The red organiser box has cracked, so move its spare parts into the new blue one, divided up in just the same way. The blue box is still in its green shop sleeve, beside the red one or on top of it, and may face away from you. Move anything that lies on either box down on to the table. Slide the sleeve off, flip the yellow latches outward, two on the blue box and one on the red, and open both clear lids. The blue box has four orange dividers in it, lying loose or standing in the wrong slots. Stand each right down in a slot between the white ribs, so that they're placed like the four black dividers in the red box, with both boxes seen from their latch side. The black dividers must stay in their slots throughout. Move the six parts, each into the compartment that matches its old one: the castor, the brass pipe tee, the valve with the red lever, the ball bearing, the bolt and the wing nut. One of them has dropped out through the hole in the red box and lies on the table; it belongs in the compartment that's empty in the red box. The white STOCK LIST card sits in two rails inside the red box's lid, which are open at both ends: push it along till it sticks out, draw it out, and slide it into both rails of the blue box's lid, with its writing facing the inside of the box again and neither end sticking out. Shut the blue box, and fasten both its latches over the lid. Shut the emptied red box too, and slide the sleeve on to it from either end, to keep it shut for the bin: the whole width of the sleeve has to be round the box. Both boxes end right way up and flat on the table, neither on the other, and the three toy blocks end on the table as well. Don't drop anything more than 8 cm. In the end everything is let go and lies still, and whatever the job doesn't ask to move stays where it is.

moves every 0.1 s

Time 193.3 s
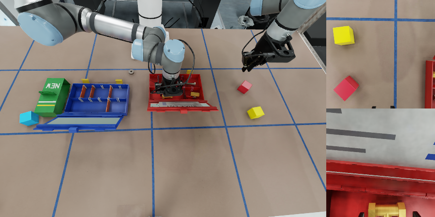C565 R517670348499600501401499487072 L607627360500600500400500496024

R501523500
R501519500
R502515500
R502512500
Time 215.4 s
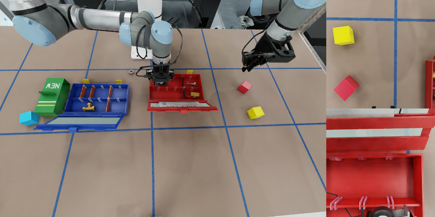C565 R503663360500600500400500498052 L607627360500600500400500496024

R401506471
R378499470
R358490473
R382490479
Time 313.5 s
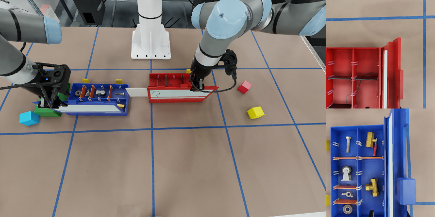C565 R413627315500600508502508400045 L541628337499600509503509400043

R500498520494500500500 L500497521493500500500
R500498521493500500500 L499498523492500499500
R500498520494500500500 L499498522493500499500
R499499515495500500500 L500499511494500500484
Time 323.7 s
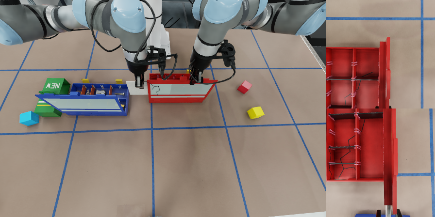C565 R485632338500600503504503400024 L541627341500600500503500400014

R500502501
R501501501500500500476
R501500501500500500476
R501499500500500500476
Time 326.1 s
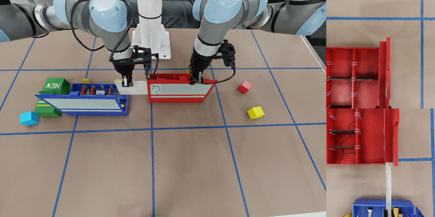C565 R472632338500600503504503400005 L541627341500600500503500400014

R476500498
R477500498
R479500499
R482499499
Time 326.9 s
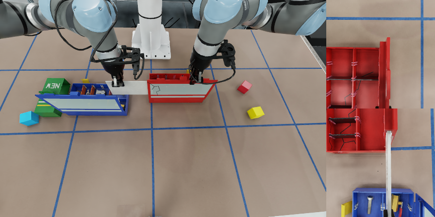C565 R463632338500600503504503400005 L541627341500600500503500400014

R489499499
R490499499
R491500499
R491500499
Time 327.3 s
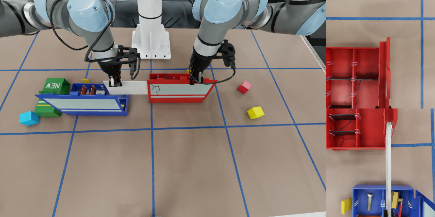C565 R461632338500600503504503400005 L541627341500600500503500400014

R492500498
R493499499
R494499499
R494499499
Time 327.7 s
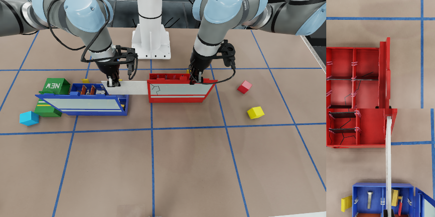C565 R459632337500600503504503400005 L541627341500600500503500400014

R495499499
R495499499
R495499499
R495499499
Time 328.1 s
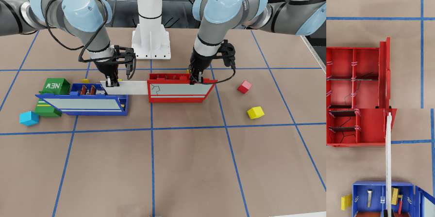C565 R458632337500600503504503400005 L541627341500600500503500400014

R495499499
R495499499
R495500499
R495500499
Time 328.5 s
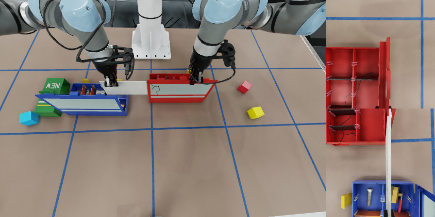C565 R457632337500600503504503400005 L541627341500600500503500400014

R496500499
R496499499
R497499499
R498499499
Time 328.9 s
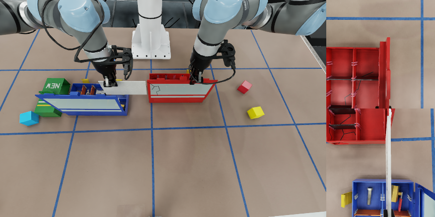C565 R456632337500600503504503400005 L541627341500600500503500400014

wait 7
R484499498
R443495494500500501496
R392486492
R400487493
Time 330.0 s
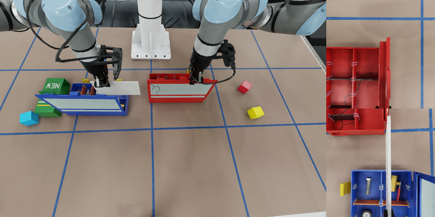C565 R445631336499600503504503400005 L541627341500600500503500400014

R372478500499500502496
R367472508
R394476510
R411478512
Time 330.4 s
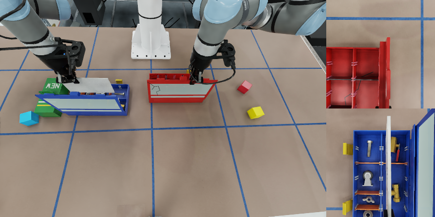C565 R415626336498600502504502400005 L541627341500600500503500400014

R444485510
R466491507
R482495504
R492497502
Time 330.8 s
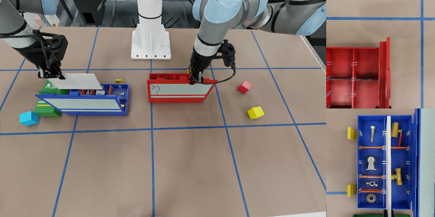C565 R405623338498600502504502400005 L541627341500600500503500400014

R496499501
hold
hold
hold
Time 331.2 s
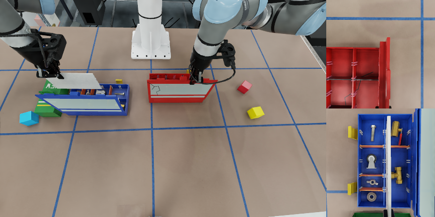C565 R404623338498600502504502400005 L541627341500600500503500400014

hold
R474504488
R410510467499501500496
R346514456498502499496
R357513462
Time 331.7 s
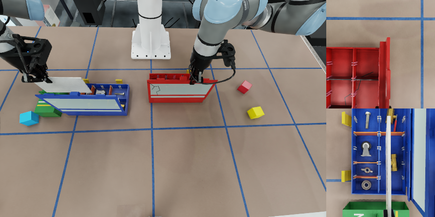C565 R387624332498600501503501400005 L541627341500600500503500400014

R389509474
R402507485499501498496
R435505493
R455503496
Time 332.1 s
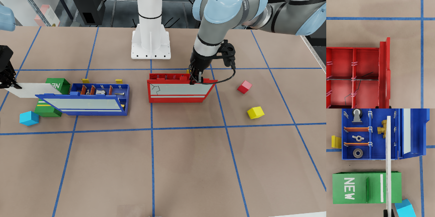C565 R363626327499600500502500400005 L541627341500600500503500400014

R473502498
R486502499
R493501499
R497501500
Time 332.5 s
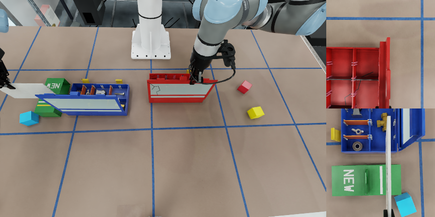C565 R358626326500600500502500400005 L541627341500600500503500400014

hold
hold
hold
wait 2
L500500500500500500528
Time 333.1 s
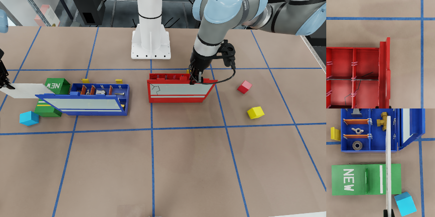C565 R357626327500600500502500400005 L541627341500600500503500400014

L500499500500500500529
L500499500500500500528
L500499500500500500528
L500499506499500500524
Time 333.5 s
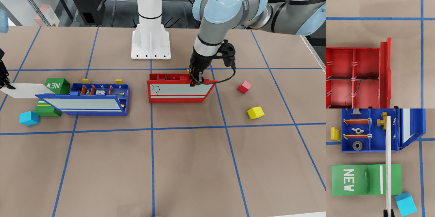C565 R357627327500600500502500400005 L541627341500600500503500400039

L500499512499500500507
L500499517
L500501521499499500500
L500501523497499500500
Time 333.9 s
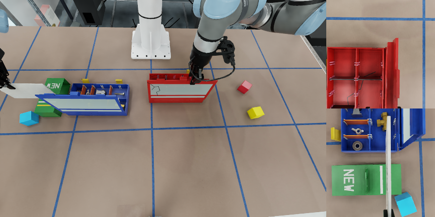C565 R358626327500600500502500400005 L540627344500600499503499400042

L500502524495499500500
L499502525493499500500
L499502524492500500500
L499502524491500500500
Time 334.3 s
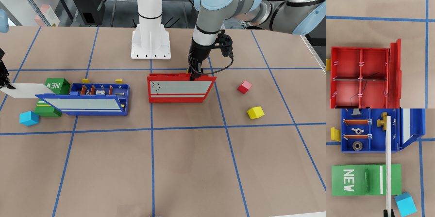C565 R358626327500600500502500400005 L540627349500600494504494400042

L499503524490500500500
L499504524490500499500
L499504522490500499500
L499505522490500500491
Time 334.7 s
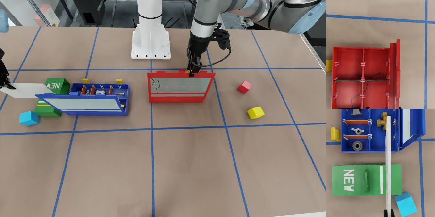C565 R358626327500600500502500400005 L540628355501599486504486401042

L499506522490500500491
L499507522490500500491
L499507521491500500490
L499509521491500500491
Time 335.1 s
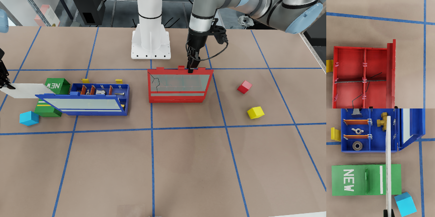C565 R358626327500600500502500400005 L540629360501597478504478403033

L499510521491500500495
L499511521490500500495
L499511519491500500500
L499512519493500500494
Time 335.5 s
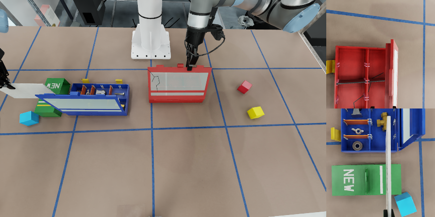C565 R358626327500600500502500400005 L540632364501595470504470405028

L499513519495500500500
L499514519496500500500
L499514517
L499515517
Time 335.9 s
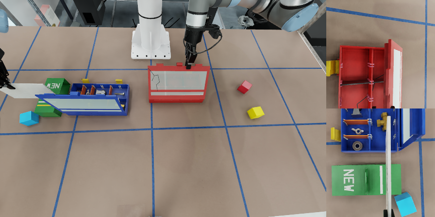C565 R358626327500600500502500400005 L540635369501594466504466406024

L499516517
L499517517
L499518518
L499519517
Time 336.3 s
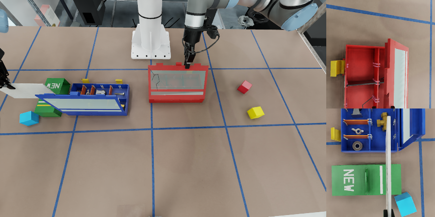C565 R358626327500600500502500400005 L539638373501594466504466406024

L500520516
L500521515
L500521514
L500522511
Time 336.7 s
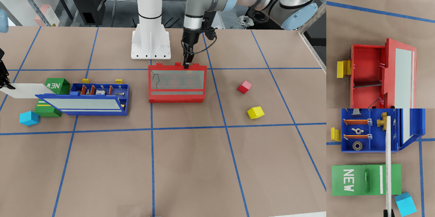C565 R358626327500600500502500400005 L539643376501594466504466406024

L500524508
L500524505
L500525505500500500508
L500525505500500500508
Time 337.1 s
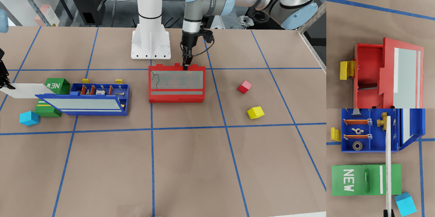C565 R358626327500600500502500400005 L539648378501594466504466406024

L500525506500500500508
L501524506500500500508
L501525506500500500510
L501525505500500499506
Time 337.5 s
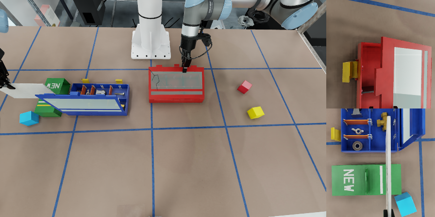C565 R358626327500600500502500400005 L539653379501594466504466406032

L501525505500500499506
L500525504500500499506
L500519503
L500518503
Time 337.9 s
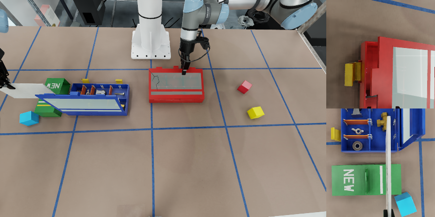C565 R358626327500600500502500400005 L539659380501594466503465406038

L501517502
L501517502
L501515501
L501511503
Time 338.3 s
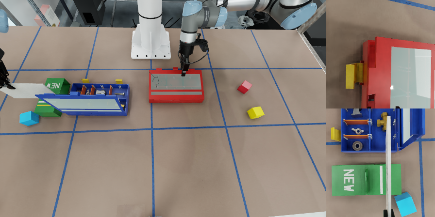C565 R358626327500600500502500400005 L539662380501594465503465406038

L500506505
L500503507
L500501509
L501494508
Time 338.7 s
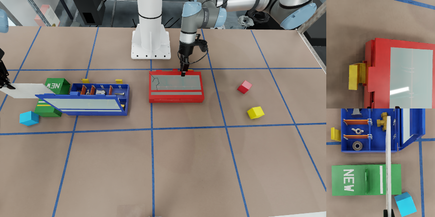C565 R358626327500600500502500400005 L539663381502594466503465406038

L500487507
L500482506
L500481505
L500485504
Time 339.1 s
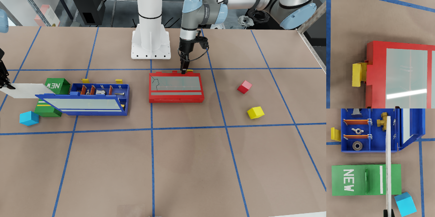C565 R358626327500600500502500400005 L539659382502594466503465406038

L501490503
L501495502
L501498501
hold
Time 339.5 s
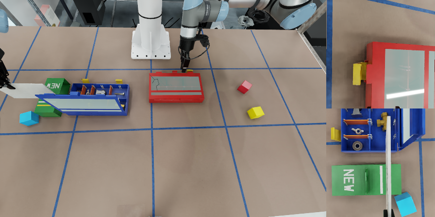C565 R358626327500600500502500400005 L539658383502594466503465406038

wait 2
L497501499
L487505492502500500500
L471509482505500501500
L452512468507500501500
L432510452510500501500
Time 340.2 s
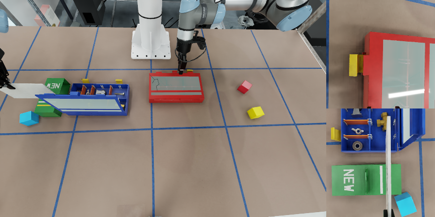C565 R358626327500600500502500400005 L533659380501595469504469405038

L413502436512500502500
L397488420514500503500
L416485433511500503500
L408469424511500504500
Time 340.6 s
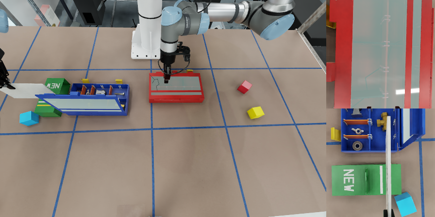C565 R358626327500600500502500400005 L512659364499598479504479402038

L402450416512501506500
L422455431509501505500
L414436423510501506500
L411417419510502507500
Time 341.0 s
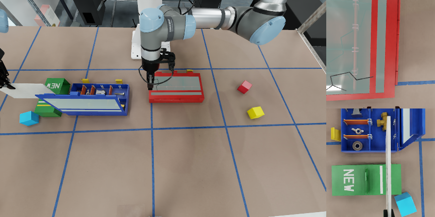C565 R358626327500600500502500400005 L491648347495599487504487401038

L430430435508501506500
L427414432508502507500
L430405436508502508500
L447423450506502506500
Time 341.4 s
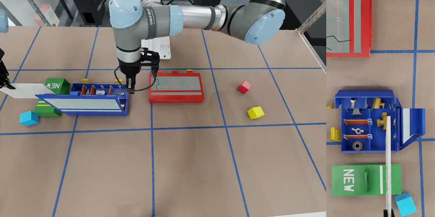C565 R358626327500600500502500400005 L473629330489599494503495400038

L449418453506502507500
L457424461505501506500
L466436468504501505500
L476454478502501504500
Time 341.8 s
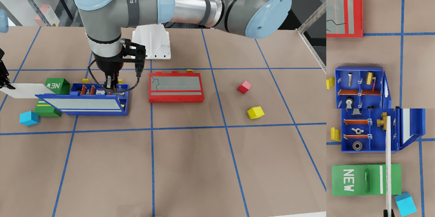C565 R358626327500600500502500400005 L462611321484599499502499400038

L486471486
L493484492
L497491495
L498495496
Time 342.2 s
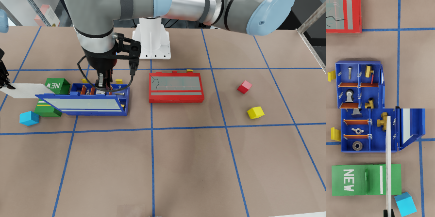C565 R358626327500600500502500400005 L460606319482598500501500400038

L499497497
hold
hold
hold
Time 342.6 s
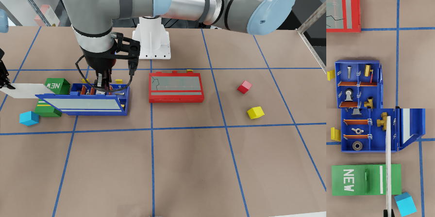C565 R358626327500600500502500400005 L460605318482598499501500400038

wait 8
L500511501
L499530501
L499539501
L500536500
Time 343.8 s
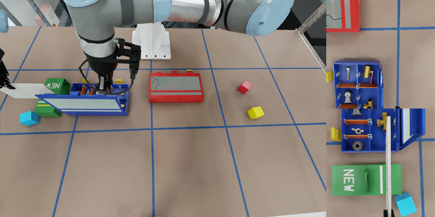C565 R358626327500600500502500400005 L460610318482598499501500400038

L500526500
L500516500
L500508500
L500504500
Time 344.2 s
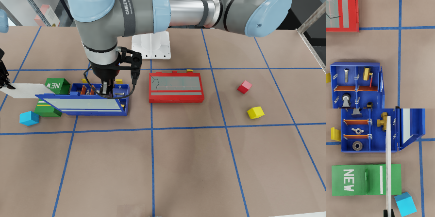C565 R358626327500600500502500400005 L460615318482598499501500400038

L500502500
hold
hold
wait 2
L499503501501500500492
